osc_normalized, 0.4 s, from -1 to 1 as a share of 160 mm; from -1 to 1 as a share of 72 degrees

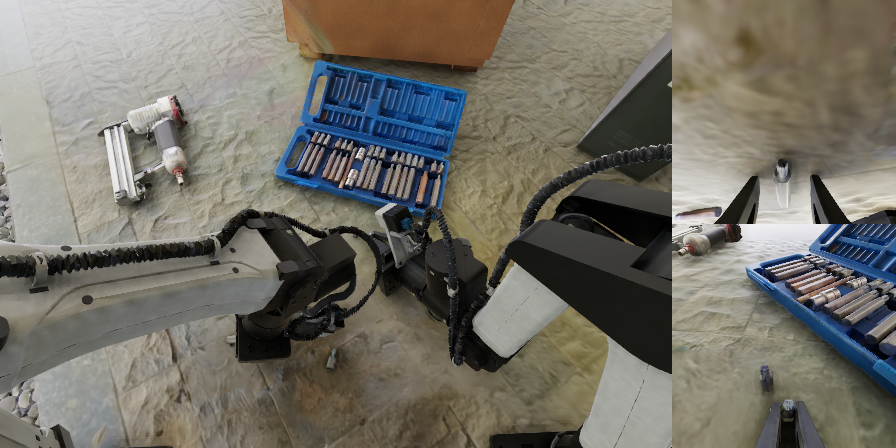R 330 -81 15, 77 52 -35, 56 -83 0, 11. L 172 113 14, -4 31 -95, -99 -10 0, 36. Camera 54 -5 549, 50 -2 -87, -3 -100 0

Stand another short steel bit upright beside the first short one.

[0.010, 0.004, 0.060, 0.012, -0.017, 0.000, 0.55, 0.005, 0.005, 0.005, -0.002, -0.001, 0.004, 1.00]
